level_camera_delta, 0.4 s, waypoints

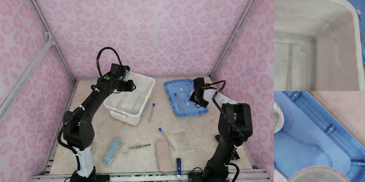R 403 809 562, 31 88 36, 79 -3 -61, 64. L -36 665 574, 53 71 46, 84 -40 -35, 25. Camera 885, -1 77 63, 100 2 0

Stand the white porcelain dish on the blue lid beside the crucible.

R509527526504498502459 L501500500501499500501
